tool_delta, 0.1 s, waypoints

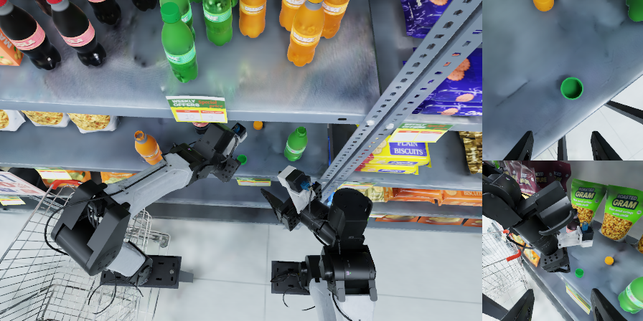R 73 661 209, -66 32 68, 72 1 70, 55. L -37 844 337, 31 88 35, 77 -1 -64, 55. Camera 910, 0 93 37, 100 0 0

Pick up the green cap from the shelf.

R504486505508506496499 L528506520502505497499
